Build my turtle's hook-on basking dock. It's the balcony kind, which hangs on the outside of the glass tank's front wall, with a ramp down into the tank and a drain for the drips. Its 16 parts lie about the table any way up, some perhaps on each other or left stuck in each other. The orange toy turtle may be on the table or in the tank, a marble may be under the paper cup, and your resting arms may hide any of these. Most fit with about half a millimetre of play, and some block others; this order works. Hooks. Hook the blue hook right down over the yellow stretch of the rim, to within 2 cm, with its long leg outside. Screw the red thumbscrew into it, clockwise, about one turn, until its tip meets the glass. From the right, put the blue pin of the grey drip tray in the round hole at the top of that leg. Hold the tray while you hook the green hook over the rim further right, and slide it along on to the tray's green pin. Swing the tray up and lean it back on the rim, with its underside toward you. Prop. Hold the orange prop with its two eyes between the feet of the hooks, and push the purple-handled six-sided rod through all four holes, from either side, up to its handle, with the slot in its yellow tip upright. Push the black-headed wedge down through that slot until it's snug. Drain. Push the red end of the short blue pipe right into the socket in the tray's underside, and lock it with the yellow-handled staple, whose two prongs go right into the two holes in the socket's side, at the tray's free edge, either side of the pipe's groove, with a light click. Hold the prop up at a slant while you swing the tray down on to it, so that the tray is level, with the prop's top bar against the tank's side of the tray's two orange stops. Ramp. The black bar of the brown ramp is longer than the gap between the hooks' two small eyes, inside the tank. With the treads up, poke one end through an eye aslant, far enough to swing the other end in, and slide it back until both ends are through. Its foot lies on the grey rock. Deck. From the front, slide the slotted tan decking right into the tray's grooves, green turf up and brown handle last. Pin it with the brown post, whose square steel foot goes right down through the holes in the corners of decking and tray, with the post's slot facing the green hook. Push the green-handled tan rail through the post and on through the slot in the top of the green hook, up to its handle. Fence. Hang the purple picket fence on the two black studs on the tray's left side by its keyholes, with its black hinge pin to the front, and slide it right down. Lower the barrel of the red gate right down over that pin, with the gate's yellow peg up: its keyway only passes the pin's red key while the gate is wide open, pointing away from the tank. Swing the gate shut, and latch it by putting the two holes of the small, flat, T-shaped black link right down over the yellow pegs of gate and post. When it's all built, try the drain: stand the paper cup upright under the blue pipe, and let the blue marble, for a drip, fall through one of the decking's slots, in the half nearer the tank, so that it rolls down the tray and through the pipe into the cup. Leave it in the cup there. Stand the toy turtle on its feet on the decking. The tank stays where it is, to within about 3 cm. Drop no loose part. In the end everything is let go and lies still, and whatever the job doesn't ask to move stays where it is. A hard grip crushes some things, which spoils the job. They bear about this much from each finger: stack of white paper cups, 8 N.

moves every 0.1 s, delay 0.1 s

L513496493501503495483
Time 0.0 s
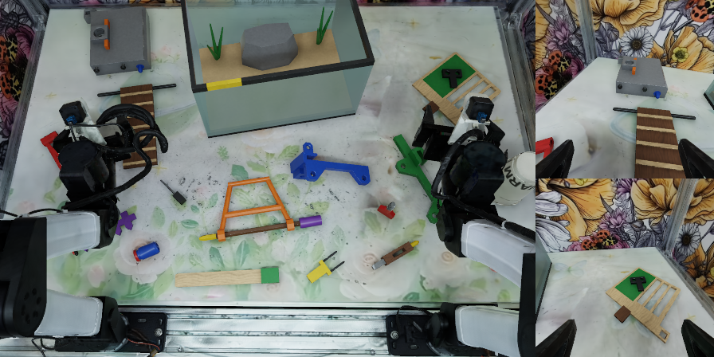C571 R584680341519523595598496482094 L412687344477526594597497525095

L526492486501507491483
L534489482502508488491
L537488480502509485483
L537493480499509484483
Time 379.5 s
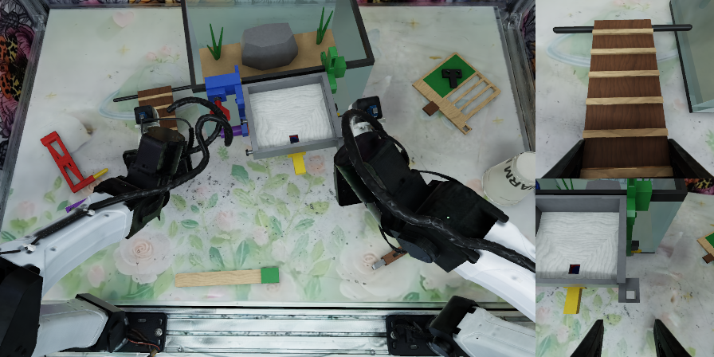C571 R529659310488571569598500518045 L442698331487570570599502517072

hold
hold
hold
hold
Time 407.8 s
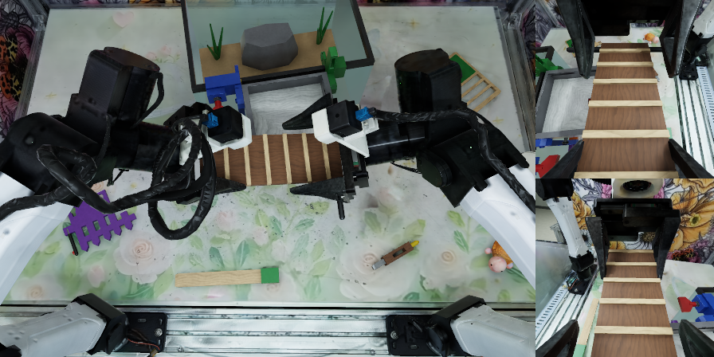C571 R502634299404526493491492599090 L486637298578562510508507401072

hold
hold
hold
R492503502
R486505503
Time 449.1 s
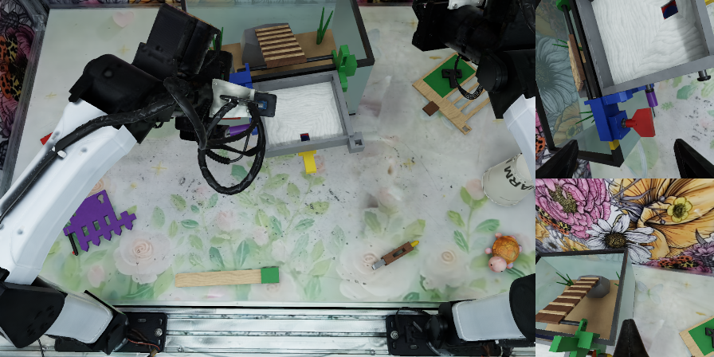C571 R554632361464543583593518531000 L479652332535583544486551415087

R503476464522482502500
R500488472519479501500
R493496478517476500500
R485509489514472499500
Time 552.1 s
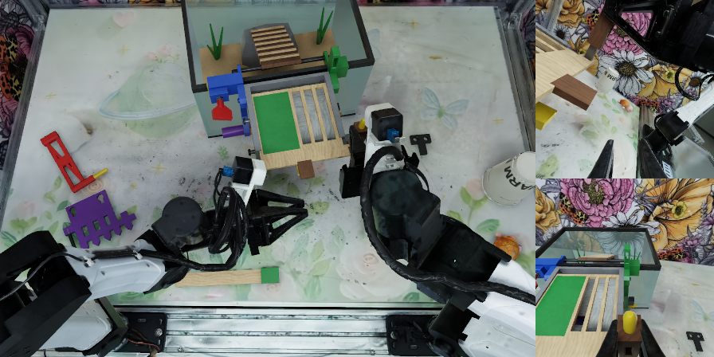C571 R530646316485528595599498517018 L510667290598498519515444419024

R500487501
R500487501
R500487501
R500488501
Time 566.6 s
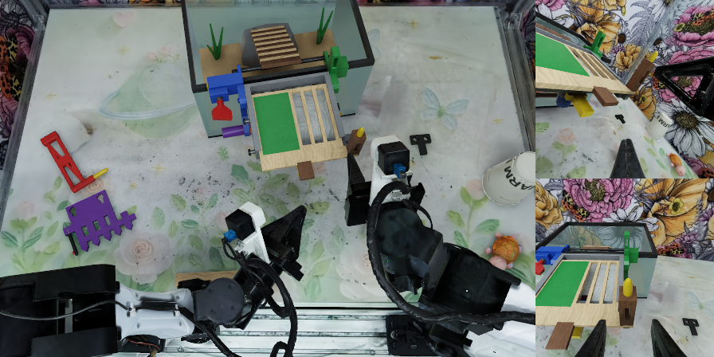C571 R532649307485527595599498517041 L509665290552492585570447452000

L484499508497470501500
L484500508496470502500
L486502513496473503500
L487503518496476504500
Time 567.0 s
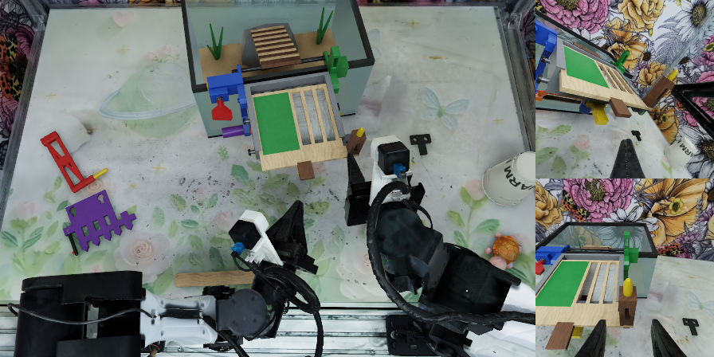C571 R532649307485527595599498517041 L507663292528494596578444474000

L489506521497483505500
L491507522497488506500
L494508520498493506500
L498507516498496505500
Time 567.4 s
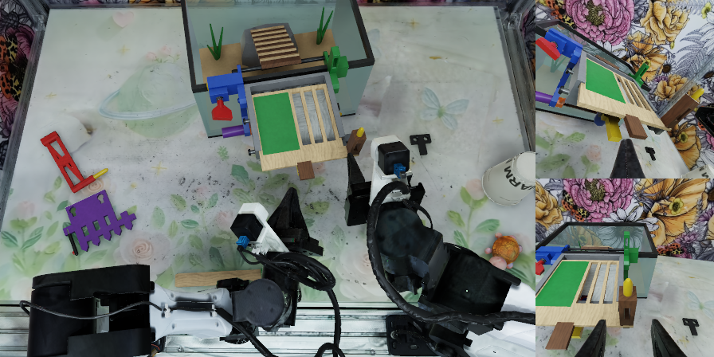C571 R532649307485527595599498517041 L505663298514497599582444486000

L500505513499498504500
L502504512499499503500
L503504512
L504504512
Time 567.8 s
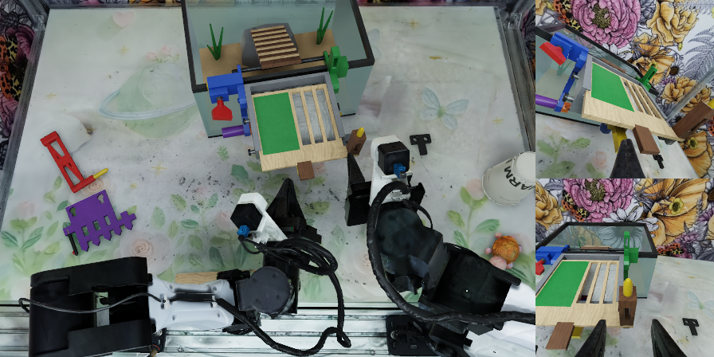C571 R532649307485527595599498517041 L504663301511497599583445489000

L504504511
L504504507499501503500
L505504505
L505504503
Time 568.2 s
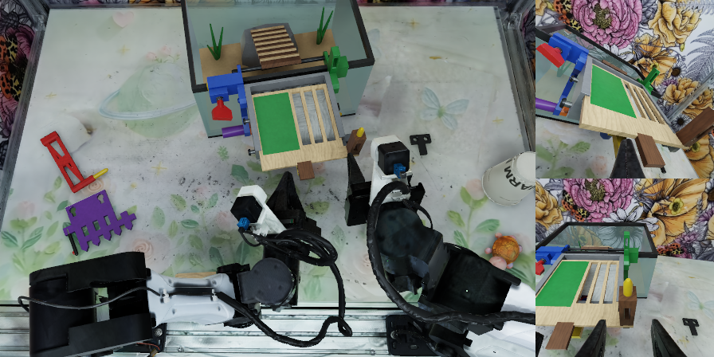C571 R532649307485527595599498517041 L504663303511498599583445490000

L504504503
L503504503
L503504503
L503503502
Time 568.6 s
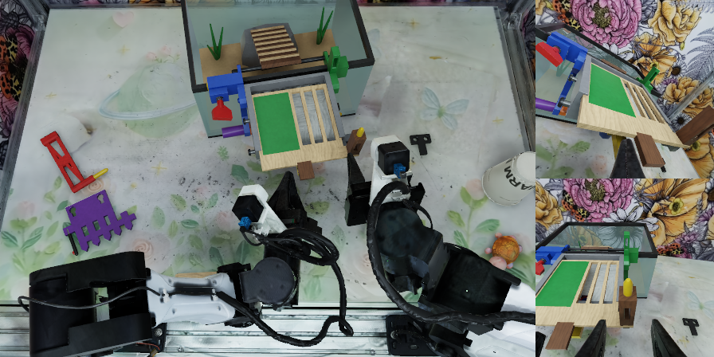C571 R532649307485527595599498517041 L505663304511498599583446490000

L502502501
L501502501
hold
hold
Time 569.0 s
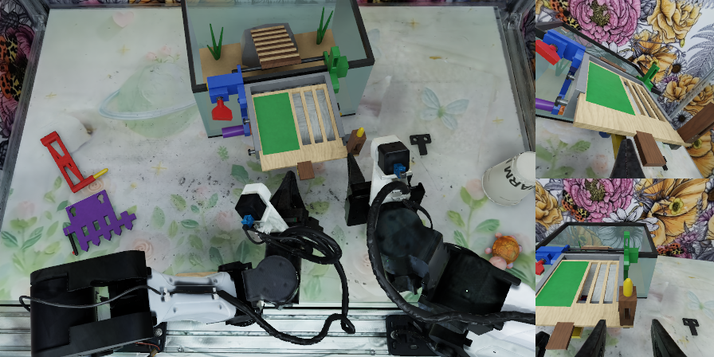C571 R532649307485527595599498517041 L505664304512498599584447489000

hold
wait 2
R499500507501500501500
R497500513
R496500514502500501500
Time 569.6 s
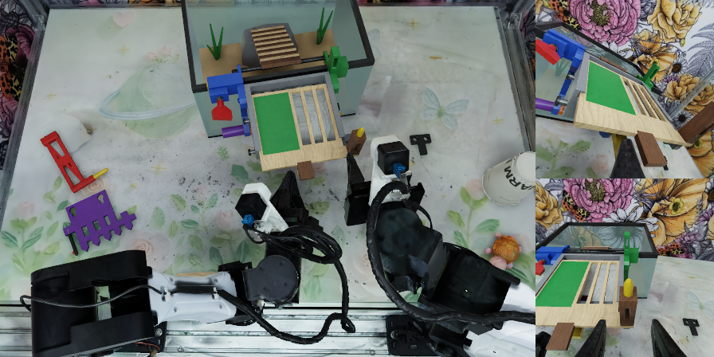C571 R531649308485526595599498516041 L505664304512498599584447489000

R495500513
R494499511503498501500
R495500511503498501500
R496501509502498500500
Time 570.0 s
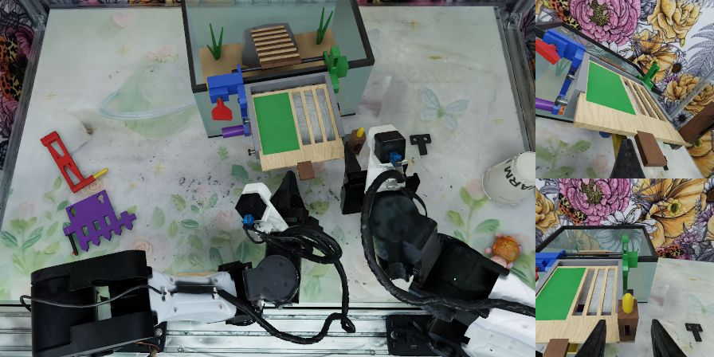C571 R531649312486525596599499514041 L505664304512498599584447489000

R496504508
R497505508
R497506508
R497505506
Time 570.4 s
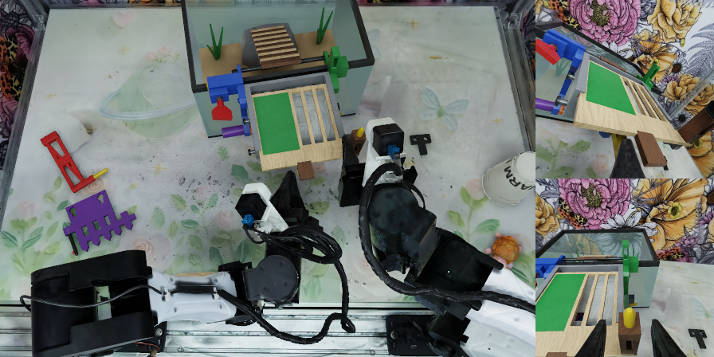C571 R530649314486524596599500514041 L505664304512498599584447489000

R497504503500497499500
R498504501
R499503501
R499504501
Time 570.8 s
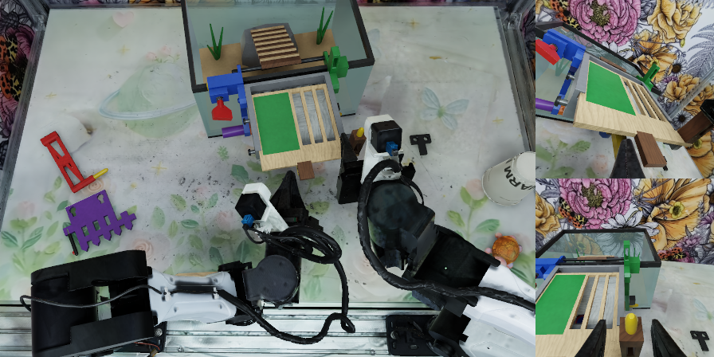C571 R530649315485524596599500515041 L505664304512498599584447489000

R500504501
R500504500
R500505500
R500504499
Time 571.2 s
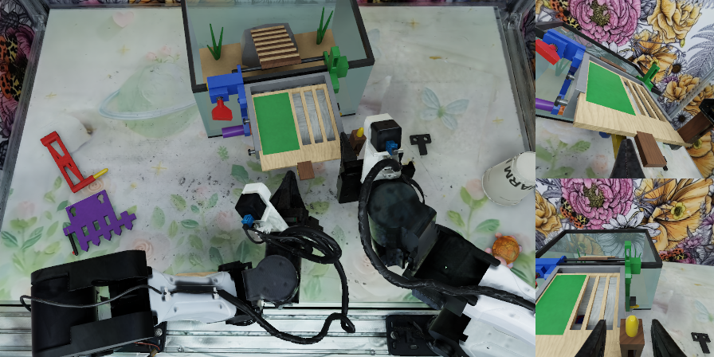C571 R529649315484524596599499516041 L505664304512498599584447489000

hold
hold
hold
hold
R501499500500500500460
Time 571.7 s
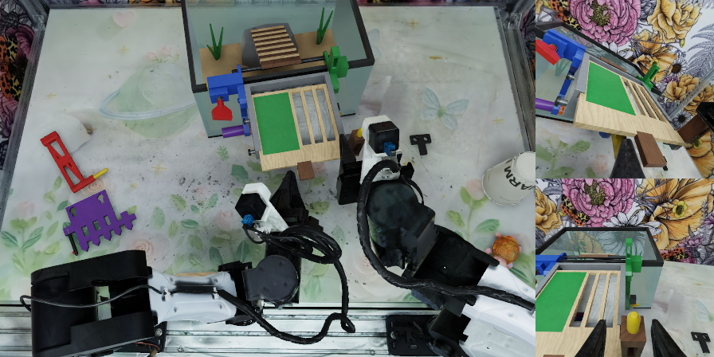C571 R529650315484524596599499517041 L505664304512498599584447489000

R501499500500500500460
R500500500500500500482
R499500500500500500483
R499500500500500500483
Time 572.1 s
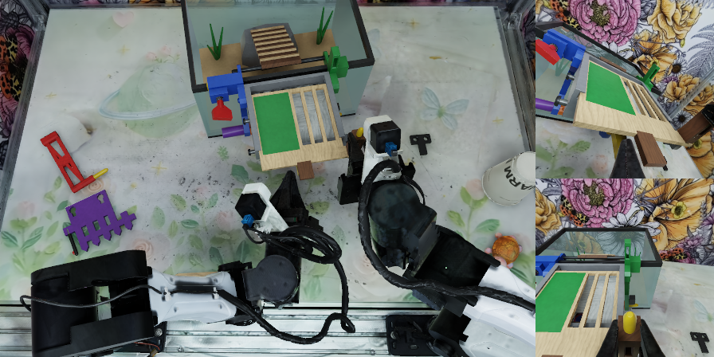C571 R530650315484524596599499516018 L505664304512498599584447489000

R499500500500500500483
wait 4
R500498500
R500496500
R500493500
R501491500
R501491501
R500491501
R500492500
R500492500
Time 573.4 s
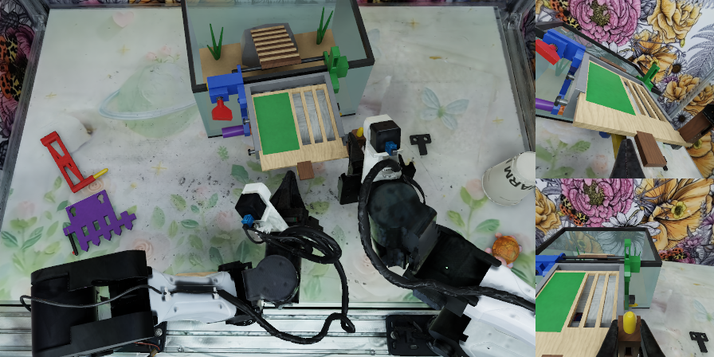C571 R530650315485525596599498516018 L505664304512498599584447489000

R500492500
R500492501
R500493500
R501496500
R500498500
